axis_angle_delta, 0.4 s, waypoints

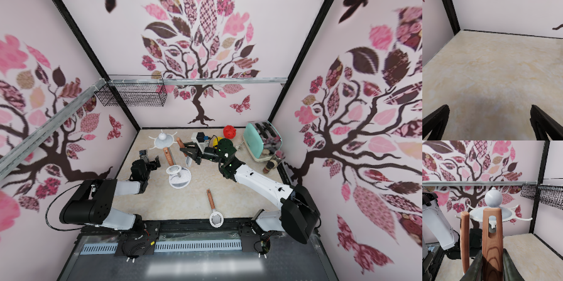R 269 52 362, 21 97 12, 98 -22 2, 22. L 387 335 84, 91 17 -37, 18 -98 -2, 95. Camera -58 -59 799, 64 -2 -77, -2 -100 0

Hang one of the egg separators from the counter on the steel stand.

right position: 0.4 0.9 -0.7; rotation: 0.09 -0.21 -0.97 0.4; gripper: 0.0
left position: 0.0 0.0 0.0
